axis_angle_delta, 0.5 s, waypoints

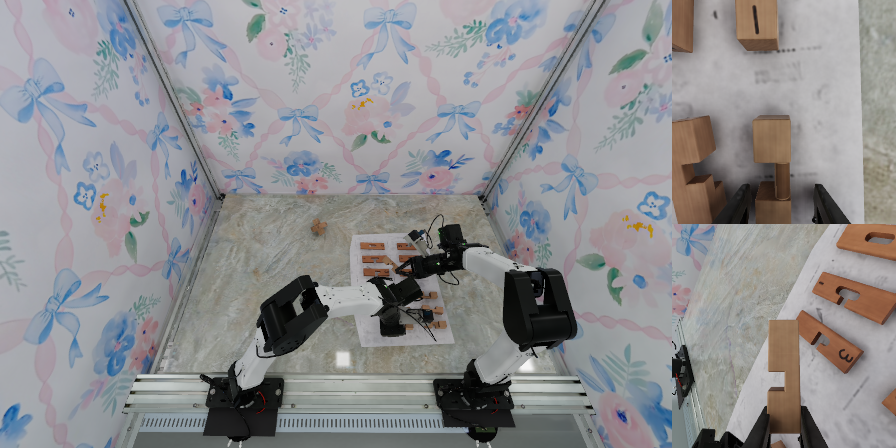R 327 -141 93, 13 81 -57, 49 -55 -67, 18. L 175 -121 17, -1 -34 -94, -100 4 -1, 40. Camera -123 67 879, 63 0 -78, 0 -100 1

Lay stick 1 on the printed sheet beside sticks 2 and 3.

right position: -4.5 -3.6 -3.4; rotation: -0.35 -0.61 0.71 58.5; gripper: 0.4
left position: -0.3 0.3 5.2; rotation: -0.93 -0.38 -0.04 5.6; gripper: 4.7
